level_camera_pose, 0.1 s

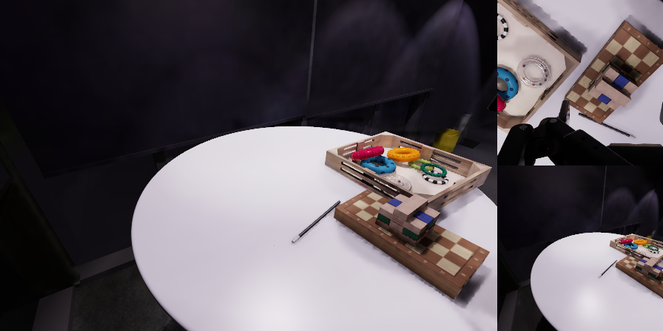R 379 137 342, -12 98 13, -39 7 -92, 88. Camera 387, -2 49 87, 100 4 0
R595534336488598513461507408088

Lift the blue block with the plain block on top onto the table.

R588542338490599509485508401088
